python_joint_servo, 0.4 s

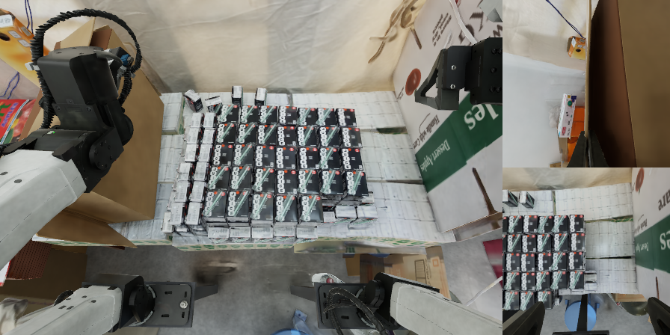R joints -13 77 98 -84 -6 -11, 275 -278 392, 46 -1 -89, -2 -100 0, 94. L joints -3 71 43 0 -49 51, 349 339 315, 62 73 -30, 5 -41 -91, 3. Camera 44 3 642, 43 1 -90, 1 -100 -1
right.servo_j([-0.229, 1.343, 1.703, -1.459, -0.099, -0.189])
right.gripper.move(0.094)
left.servo_j([-0.051, 1.233, 0.759, 0.006, -0.861, 0.897])
left.gripper.move(0.003)

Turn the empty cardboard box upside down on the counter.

left.servo_j([0.131, 1.225, 0.874, -0.162, -0.634, 0.835])
left.gripper.move(0.000)
